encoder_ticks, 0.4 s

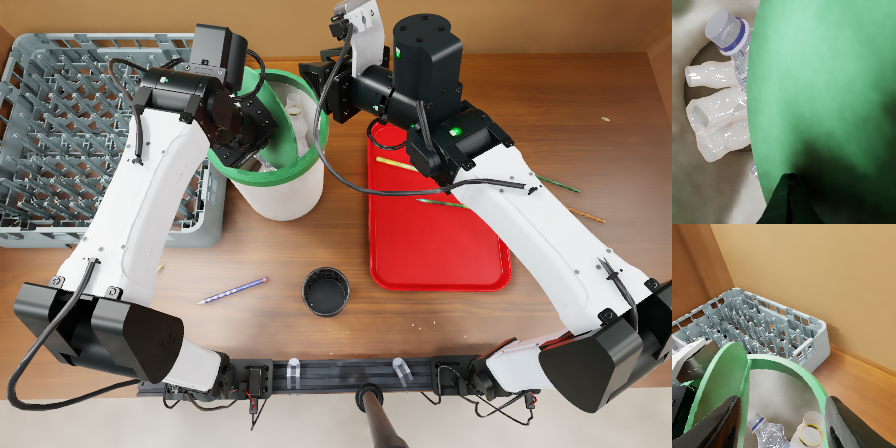R joints 28 97 88 -7 -18 6, 435 51 363, 63 72 -27, 69 -69 -22, 42. L joints -10 100 97 -65 4 -47, 394 156 230, 35 -15 -92, 54 -77 33, 0. Camera 63 30 785, 31 0 -95, -2 -100 0
2368,3147,3044,1964,1838,2121,42,1933,3189,3155,1307,2093,1516,0

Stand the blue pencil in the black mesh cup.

2228,3203,3088,1688,1716,1863,35,1947,3186,3172,1288,2098,1529,0
